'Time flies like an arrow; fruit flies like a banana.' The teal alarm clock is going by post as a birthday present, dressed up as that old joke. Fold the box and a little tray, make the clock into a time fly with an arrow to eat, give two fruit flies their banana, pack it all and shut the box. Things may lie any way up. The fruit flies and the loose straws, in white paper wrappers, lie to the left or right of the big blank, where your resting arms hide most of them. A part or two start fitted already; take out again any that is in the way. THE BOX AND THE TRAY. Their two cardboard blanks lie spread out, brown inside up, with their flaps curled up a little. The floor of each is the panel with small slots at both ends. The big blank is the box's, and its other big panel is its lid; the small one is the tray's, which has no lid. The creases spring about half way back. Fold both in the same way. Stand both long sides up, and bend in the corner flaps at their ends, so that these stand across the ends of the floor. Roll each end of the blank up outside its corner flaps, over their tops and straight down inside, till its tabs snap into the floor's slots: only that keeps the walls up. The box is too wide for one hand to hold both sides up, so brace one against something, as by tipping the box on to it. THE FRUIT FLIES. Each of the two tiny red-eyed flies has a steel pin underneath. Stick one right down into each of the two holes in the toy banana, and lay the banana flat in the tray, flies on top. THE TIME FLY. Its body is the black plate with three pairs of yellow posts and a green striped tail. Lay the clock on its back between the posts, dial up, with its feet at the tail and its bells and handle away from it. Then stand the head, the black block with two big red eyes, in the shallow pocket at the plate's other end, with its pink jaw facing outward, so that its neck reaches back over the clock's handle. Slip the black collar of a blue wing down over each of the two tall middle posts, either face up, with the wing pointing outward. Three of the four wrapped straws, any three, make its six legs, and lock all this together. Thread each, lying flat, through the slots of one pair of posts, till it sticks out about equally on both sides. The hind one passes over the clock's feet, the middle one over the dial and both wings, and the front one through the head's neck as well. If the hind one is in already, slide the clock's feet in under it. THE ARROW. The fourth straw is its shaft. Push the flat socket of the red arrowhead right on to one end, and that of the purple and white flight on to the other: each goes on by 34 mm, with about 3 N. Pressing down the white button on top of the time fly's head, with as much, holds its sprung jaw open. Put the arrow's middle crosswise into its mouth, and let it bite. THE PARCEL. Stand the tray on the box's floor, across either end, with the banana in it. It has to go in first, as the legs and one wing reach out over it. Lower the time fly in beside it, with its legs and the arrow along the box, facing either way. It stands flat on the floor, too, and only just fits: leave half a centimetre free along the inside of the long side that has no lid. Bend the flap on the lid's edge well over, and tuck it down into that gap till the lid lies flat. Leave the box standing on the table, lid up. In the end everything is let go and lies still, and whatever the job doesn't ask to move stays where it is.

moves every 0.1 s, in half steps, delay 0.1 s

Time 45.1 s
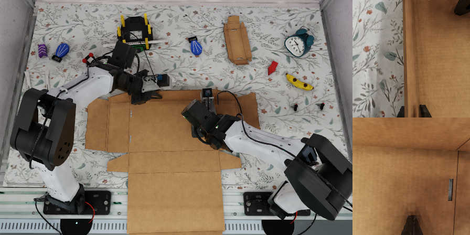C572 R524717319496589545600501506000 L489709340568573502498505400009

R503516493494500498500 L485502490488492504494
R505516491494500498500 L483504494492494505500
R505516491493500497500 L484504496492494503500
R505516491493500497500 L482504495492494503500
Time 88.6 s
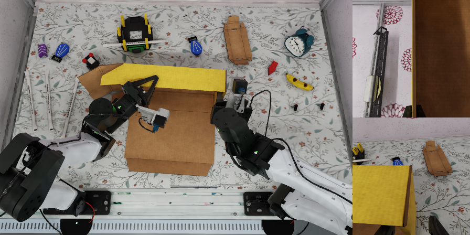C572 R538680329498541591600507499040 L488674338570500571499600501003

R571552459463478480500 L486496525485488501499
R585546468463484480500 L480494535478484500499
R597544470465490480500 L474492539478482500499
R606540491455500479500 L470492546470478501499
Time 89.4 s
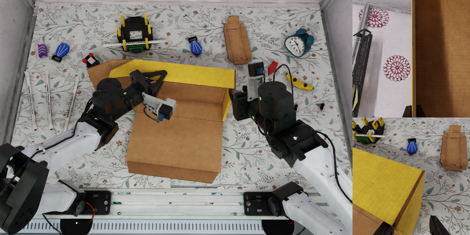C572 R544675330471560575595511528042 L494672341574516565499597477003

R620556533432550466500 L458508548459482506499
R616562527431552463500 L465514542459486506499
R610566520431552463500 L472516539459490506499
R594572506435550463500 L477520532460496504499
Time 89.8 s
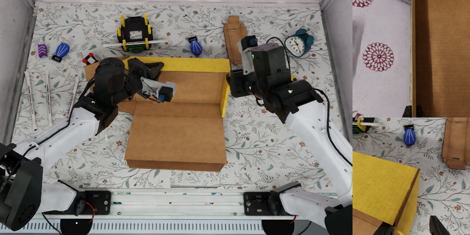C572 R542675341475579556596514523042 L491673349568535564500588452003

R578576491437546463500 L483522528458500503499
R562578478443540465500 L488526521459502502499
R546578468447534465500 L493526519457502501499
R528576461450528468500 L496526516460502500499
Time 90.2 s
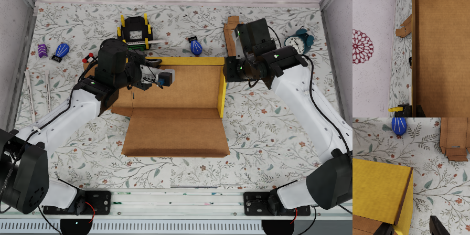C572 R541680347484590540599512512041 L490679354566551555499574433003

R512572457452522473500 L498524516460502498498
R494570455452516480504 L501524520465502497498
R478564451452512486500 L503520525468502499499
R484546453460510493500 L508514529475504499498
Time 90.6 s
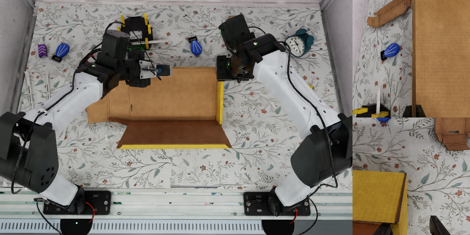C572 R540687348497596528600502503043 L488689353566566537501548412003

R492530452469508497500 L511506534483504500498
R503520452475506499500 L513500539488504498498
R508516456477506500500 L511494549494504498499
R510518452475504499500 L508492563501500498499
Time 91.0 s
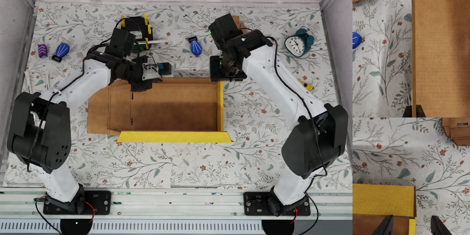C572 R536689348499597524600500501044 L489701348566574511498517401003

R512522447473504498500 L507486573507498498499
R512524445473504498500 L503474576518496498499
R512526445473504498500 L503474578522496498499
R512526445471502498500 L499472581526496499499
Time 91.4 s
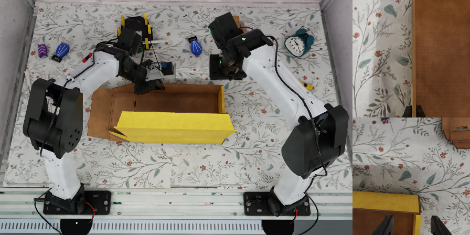C572 R536689349499597526600501501044 L491707345566575495496497400003

R513526443472502496500 L499474587530496499499
R514526441472502496500 L498474589532496499499
R514526441471502498500 L496476588534496500499
R514526441471502498500 L497476587537496499499
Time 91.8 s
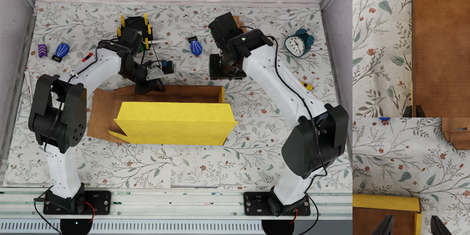C572 R536689349499596526600501501044 L491708344566574488497487401003

R512526440471502498500 L498482585539496500499
R512526440469502497500 L498488585539496500499
R514526441469502497500 L500492585538498502499
R514526441469502497500 L500492585540498502499
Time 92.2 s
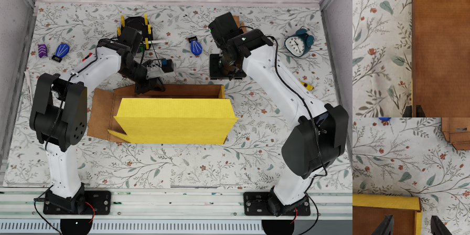C572 R536689349499596526600501501044 L491708345567573487497485401003

R514526441469502497500 L499492583540498502499
R514526441469502497500 L497492580540498500499
R512526440469502497500 L497492580542498501499
R511526442471502498500 L497492580542498501499
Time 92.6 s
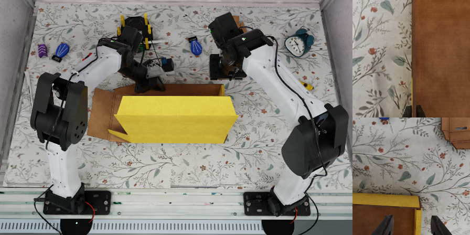C572 R536689349499597525600501501044 L491708345567573487498484401003

R511524449475502497500 L497492580542498501499
R511522453477502498500 L497492580542498501499
R511522455477502498500 L497492580542498501499
R511522455477500498500 L498492578540498500499
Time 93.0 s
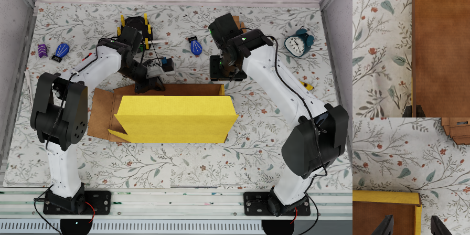C572 R536689348499597524600501500044 L491708345567573487498484401003

R511522455477500498500 L499492577540500502499
R511522453477500498500 L500492575540500502499
R511522455478500496500 L500492573538500502499
R511522455478500496500 L500492568538500502499
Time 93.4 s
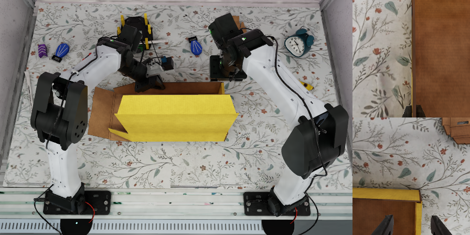C572 R536689348499597524600501500044 L491708346567573488498485401003

R511522455478500496500 L500492568538500502499
R511522455478500496500 L500492566537500503499
R511522455478500496500 L500494566537500503499
R510522457478500496500 L500492566538500502499
R509518465482502497500 L500492566538500502499
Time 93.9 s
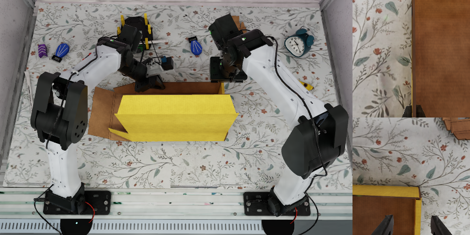C572 R537690346499598520600501500044 L491708347567573488498486401003

R507512477488502498500 L500492566537500503499
R504510484492500499500 L500494566537500503499
R505510487492500499500 L500492566538500502499
R505510487492500499500 L500492566538500502499
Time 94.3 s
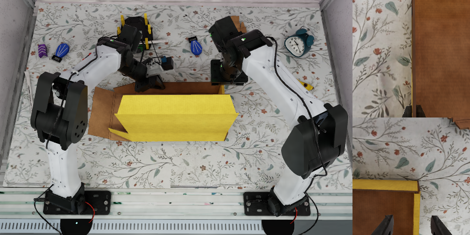C572 R537691344500599517600500500044 L491708347567573488498486401003

R504508489494500498500 L499492566538500502499
R504508489494500498500 L500492566538500502499
R504508489494500498500 L500492566537500503499
R504508489494500498500 L500492566538500502499
R504508489494500498500 L500492566538500502499
R506508489494500498500 L500494566537500503499
R506508489494500498500 L499492566537500503499
R504508489494500498500 L500492566538500502499
R504506489494500498500 L499494566537500503499
R504506489494500498500 L500494566537500503499
R500500500500500500500 L500500500500500500499
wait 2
L502500507
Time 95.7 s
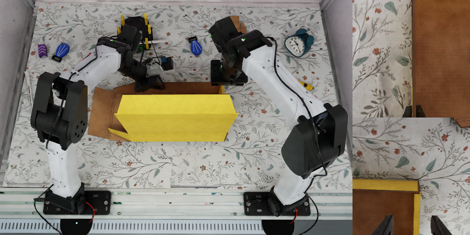C572 R537691343499599516600501500044 L491708346567573488498485401003

L501500509
L501500509
L501500509
L501500509
L501500509
L501500509
L501500509
L501500509
L501500509
L501500509
L501500509
L502500507
L500500506
L500500506
L500500506
L500500506
L500500506
L500500504
L500500506
L500500504
L499500502500500500499
L500500500
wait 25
R501502498 L501498515508500501499
R501502496498500499500 L499498525515500501499
R502502494 L500496534521500501499
R502502494 L500496534521500501499
R502504494 L500496540523500500499
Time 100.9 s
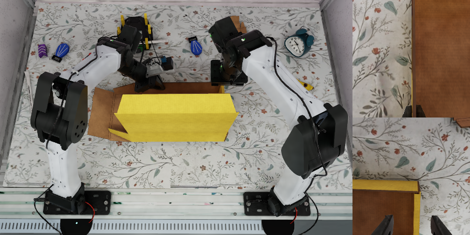C572 R537691343499599516600501500044 L491708346567573488499484401003

R502504494496500499500 L500496545527502502499
R502504494 L500494551532502501499
R501502496 L500494556533502502499
R501502496 L500494562538502502499
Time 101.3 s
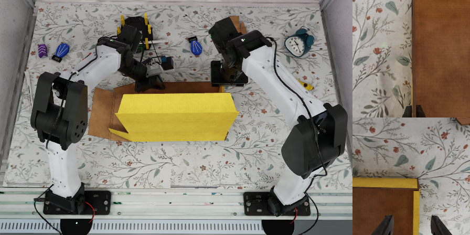C572 R537691343500599515600500500045 L491708347567573488499485401003

R501502496 L499492564540502502499
L498492555533504502499
L498494546529504502499
L497494537523502502499
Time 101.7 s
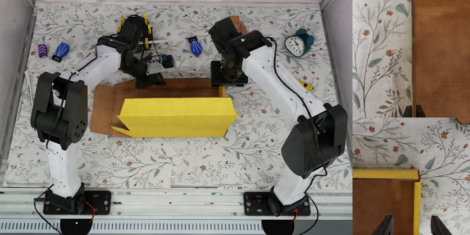C572 R537691343500599515600500500045 L491708350567574494499493400003

L498494533521502501499
L497494531519502501499
L496494533519502501499
L497494531519502501499
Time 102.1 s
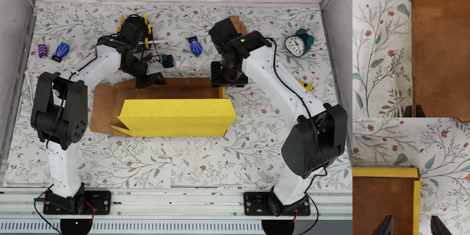C572 R538692342500599515600500500045 L491708351567574495499494400003

L497494531519502501499
L497494531518502503499
L497494531518502503499
L497494531518502503499
L497494531518502503499
L497494531518502503499
L497494525515502501499
L498492516509500499499
L501492509
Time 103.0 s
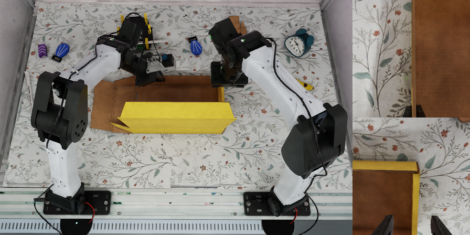C572 R538692342500599515600500500045 L491709354566575498498500400003

L502492507
L502492507
L502492507
L502492507
L502492507
L502492507
L502492507
L502492507
L501494503
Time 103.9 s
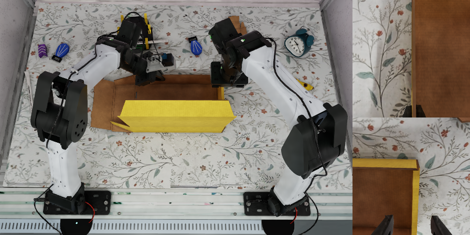C572 R538692342500599514600500500045 L491708355566575500498501400003

L501494496
L501494496
L501494496
L501494496
L501494496
L501494496
L501494496
L501496496
L501496496
R500518500 L503496497
R500534500 L504496495
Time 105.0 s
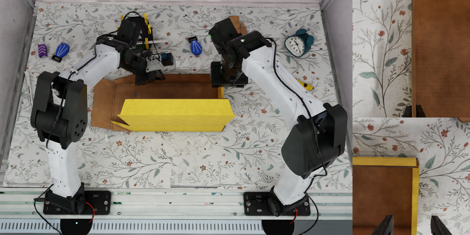C572 R538692342500599514600500500045 L491708355567575501499502400003

R500548500501500498494 L503496497
R497548507504500500494 L503496497
R493546512506500500493 L503496497
R495550513506500500500 L503496497
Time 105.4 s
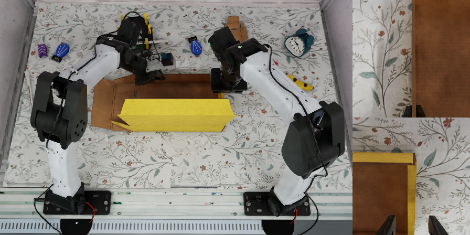C572 R539699340502599512600498499038 L491708355567575501499502400003

R494550515506500500494 L503496497
R495554513507500498500 L503496497
R495558513505500498494 L503496497500500500515
R498562512 L503498499500500500515
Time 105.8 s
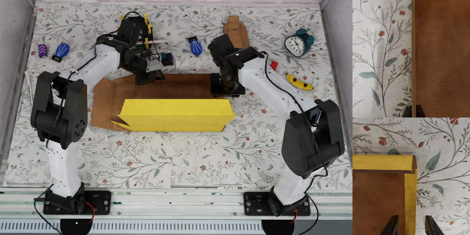C572 R539705340501599513600499499032 L491708355567575501499502400003

R497548514 L501500498498498499529
R496536511 L498502495496498500518
R496524511 L481478493493498502509
R499520508 L466454489493498502500
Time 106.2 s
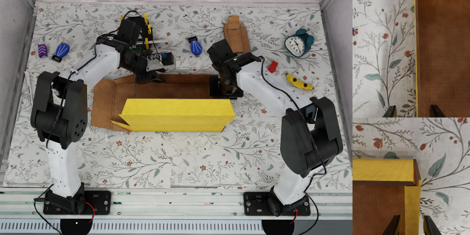C572 R539710340500599514600500499028 L491708357567574502498505400033

R500520504500500496490 L457428488493498502500
R500520504500500496490 L454406487493496502500
R501520503500500496495 L470416482494498500500
R501520503498500495491 L474416477487494499500
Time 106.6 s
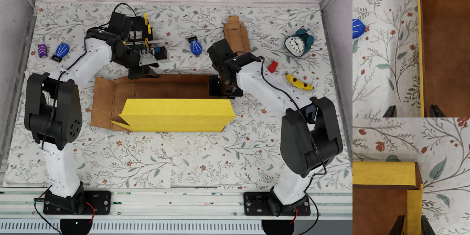C572 R538710341500599515600500499019 L486702358566575503498506400034

R501520503498500495491 L475420471480490501500
R501518503498500495495 L476436472478490500500
R501518503498500495490 L471450474473478498500
R501518503498500495490 L467466475467466498500
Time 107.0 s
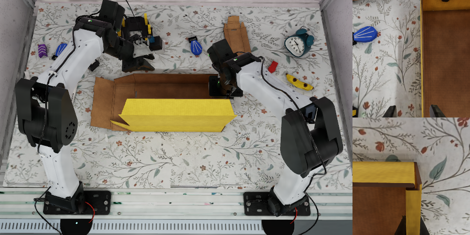C572 R538710341500599515600500499009 L483690359566575505500506400034

R501518503498500495493 L464480478460456498500
R501518503498500495493 L461488479458450499500
R501518503498500495493 L462496477455448500500
R501518503 L460498481457446501500
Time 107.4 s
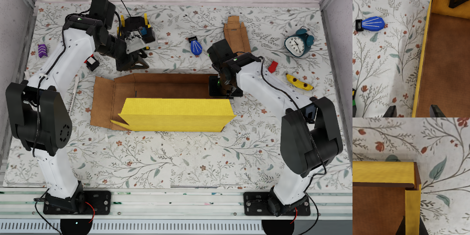C572 R538710341500599515600500499008 L478687359566575508517495402034

R501518503 L461498485459444502500
R502518501 L459498489459444502500
R502518501 L459498491461444500500
R502518501 L458498493461444500500
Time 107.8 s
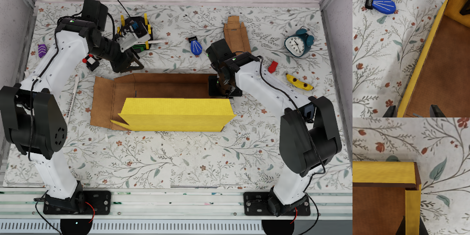C572 R538710341501599515600499499008 L473688358564576510537481409034

R502518501 L457500490461444502496
R502518501 L459498491463444503500
R502518501 L459500489461444502500
R502518501 L457502488461444502500
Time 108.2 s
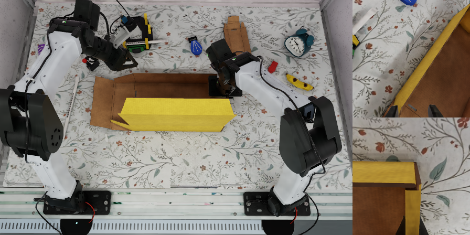C572 R538710341501599515600499499008 L467688359561578515559468426030

R502518501 L457502488461442502500
R502518501 L456502486461442502500
R502518501 L457500484461442502500
R502516501 L455500483459444502500
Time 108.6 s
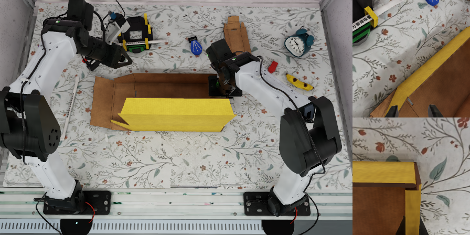C572 R538710341501599515600499499008 L462688360557580518574460446030

R502518501 L458502482461446502500
R502518501 L460502481463450501500
R502518501 L468498484467456502500
R502518501 L470496484471460502495
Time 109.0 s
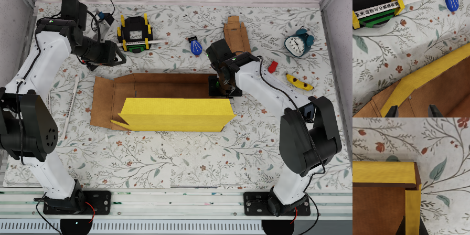C572 R538710341501599515600499499008 L457689360553583519583454470030

R502518501 L471494485473462503495
R502518501 L471494487475464503500
R502518501 L473494488475466503500
R502518501 L479492488480474503500
